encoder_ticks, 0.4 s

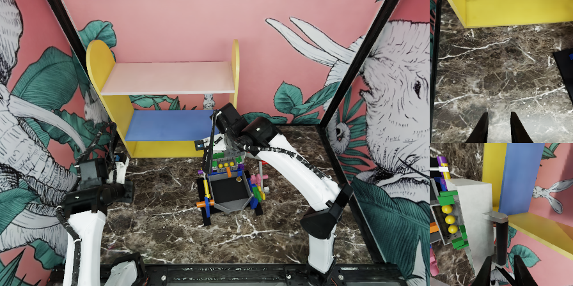R joints 47 111 129 -71 23 -61, 369 -7 317, 66 13 -74, 73 14 67, 23. L joints 15 53 59 -60 10 15, 240 333 221, 59 -3 -81, -6 -100 0, 23. Camera -112 36 878, 64 0 -77, -1 -100 0
2584,3309,3515,1242,2308,1358,23,2217,2652,2714,1361,2164,2222,23

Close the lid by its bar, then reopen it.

2583,3311,3514,1242,2310,1358,23,2266,2618,2682,1388,2222,2273,24
